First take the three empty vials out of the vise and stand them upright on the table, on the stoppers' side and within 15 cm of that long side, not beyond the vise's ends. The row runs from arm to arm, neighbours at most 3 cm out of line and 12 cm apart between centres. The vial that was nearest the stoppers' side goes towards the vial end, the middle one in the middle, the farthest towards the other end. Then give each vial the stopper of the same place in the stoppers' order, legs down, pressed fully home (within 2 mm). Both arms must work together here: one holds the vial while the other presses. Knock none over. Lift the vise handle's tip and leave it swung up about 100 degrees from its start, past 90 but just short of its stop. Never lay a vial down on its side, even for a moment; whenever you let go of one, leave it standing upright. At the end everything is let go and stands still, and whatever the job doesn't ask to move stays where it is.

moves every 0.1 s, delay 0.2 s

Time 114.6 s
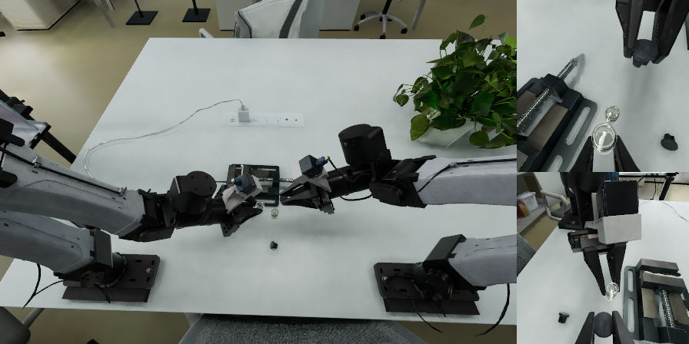C555 R511612310408536489487498599017 L499625311583551525529500404020

R489494499500499507490 L510495497500511498490
R489502498498500503490 L509495503500508498490
R492504497497500502490 L507497502500506499490
R493502497498501501490 L506499499499505499490
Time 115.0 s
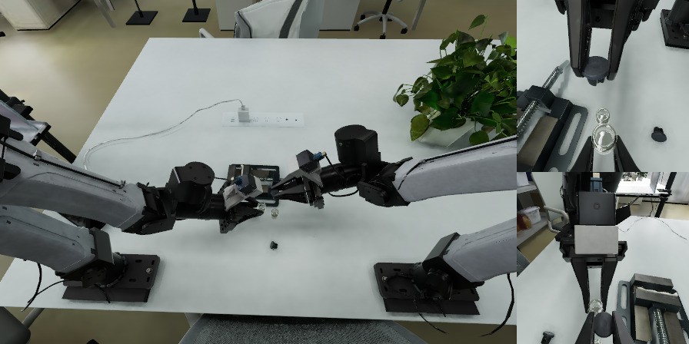C555 R507612312405529488486496599017 L501624311586549516518501402020

R493501497498501501490 L506500496499505499490
R492502496 L506499496499504499490
R492504496497500499490 L506499497499503499490
R492504497 L506498498499503499490
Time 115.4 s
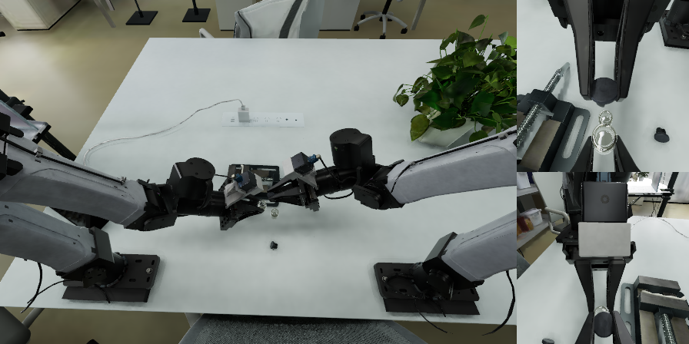C555 R505613311405528487486498599017 L501624311586549515516501401020

R492502498 L506499498
R495502498 L504499498
R497501499 L502499499
hold
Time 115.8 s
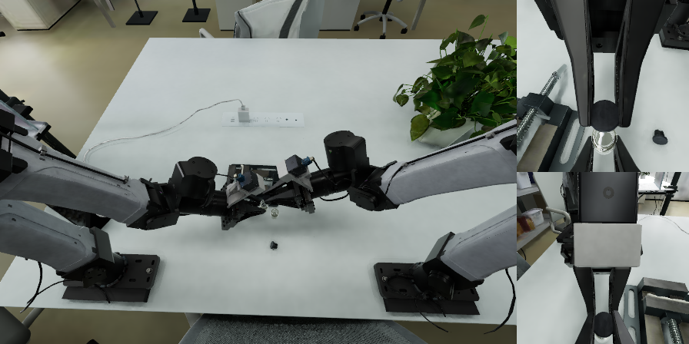C555 R503614310405529486485499599017 L502624310586549512514500401020

hold
R499499499
R499499499
hold
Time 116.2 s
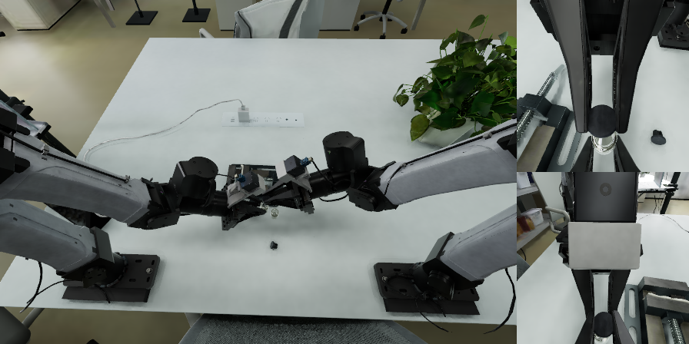C555 R503614311405529487486499599017 L502624310586549512514500401020

hold
hold
R500502499
R501502499
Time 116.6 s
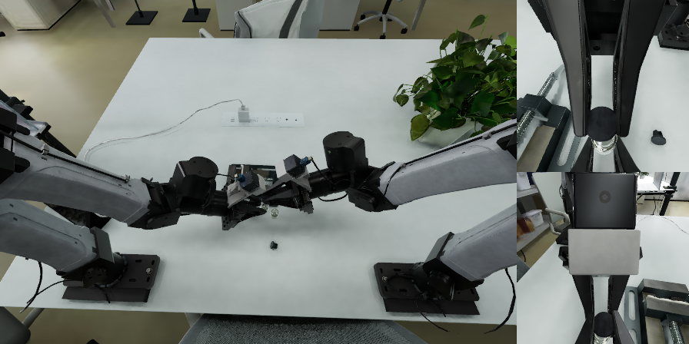C555 R503613311405528487486499599017 L502624310586549512514500401020

R501502499
R501501499
R501502499
R501501499
R501501499
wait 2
R501501499
R501501499
R500503499
R499505499501500500490
R498507499
R498509500
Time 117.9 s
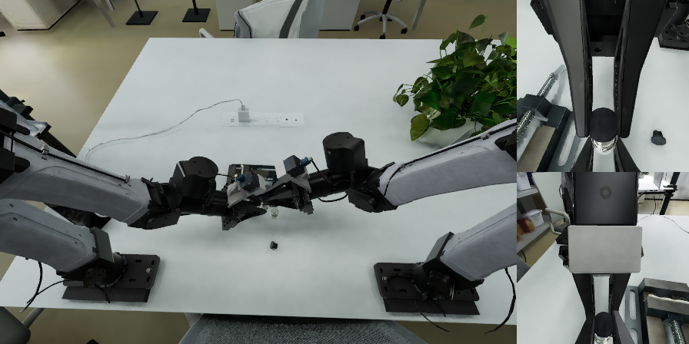C555 R503614310405529487486500599017 L502624310586549512514500401020

R499506501
R499505501
R500505500
R500507500500500501490
